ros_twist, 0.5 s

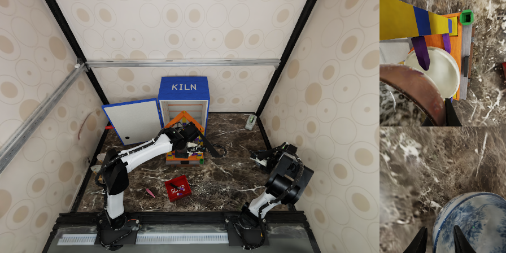R 278 -455 44, 40 17 -90, 83 -49 27, 32. L 312 -6 163, 40 -6 -92, -91 7 -40, 9. Camera -145 -36 907, 64 0 -77, -1 -100 0

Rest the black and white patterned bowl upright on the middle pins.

right_twist: {linear: {x: 0.000, y: 0.000, z: 0.000}, angular: {x: 0.00, y: 0.00, z: 0.00}}
right_gripper: {position: 0.032}
left_twist: {linear: {x: 0.001, y: -0.001, z: 0.000}, angular: {x: -0.01, y: 0.00, z: 0.00}}
left_gripper: {position: 0.003}
